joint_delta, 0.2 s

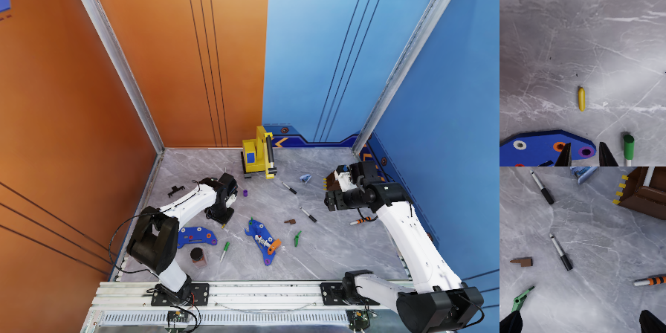R joints 6 67 70 -65 -1 -2, 266 -273 217, 46 6 -88, 14 -99 0, 91. L joints -27 95 66 -60 0 2, 258 172 73, 3 -1 -100, -48 -88 -1, 24. Camera -128 55 874, 65 0 -76, 0 -100 0

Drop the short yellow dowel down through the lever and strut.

R500500500500500500501 L505511491508503500499
